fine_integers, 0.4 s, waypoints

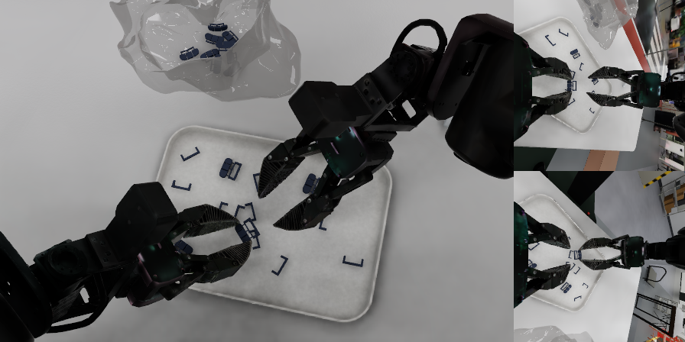R 420 37 67, -33 64 -70, 89 46 0, 37. L 391 82 49, 40 -64 -65, -84 -54 1, 27. Camera 152 -6 852, 37 8 -92, 3 -100 -7
42034,3737,6721,-12482,-20600,-5323,3691,39081,8183,4884,22238,-12144,10167,2722

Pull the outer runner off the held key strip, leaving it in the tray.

40659,5650,5054,-12115,-20895,-5035,3722,39220,8074,4930,21851,-12575,10194,1622
